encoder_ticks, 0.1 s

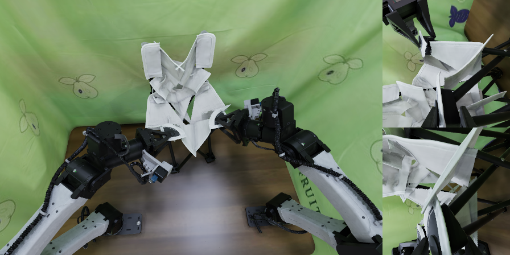R joints 28 57 62 -35 -23 74, 243 -95 316, 51 72 -47, -23 -41 -88, 38. L joints -36 47 52 -27 23 98, 197 78 320, 46 -82 -34, -18 29 -94, 24. Camera -91 23 866, 51 -3 -86, -5 -100 1
2370,2697,2753,1645,1785,2896,38,1643,2581,2643,1736,2315,3166,24

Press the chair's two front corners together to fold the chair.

2411,2791,2813,1732,1742,2934,32,1666,2636,2684,1798,2298,3151,18
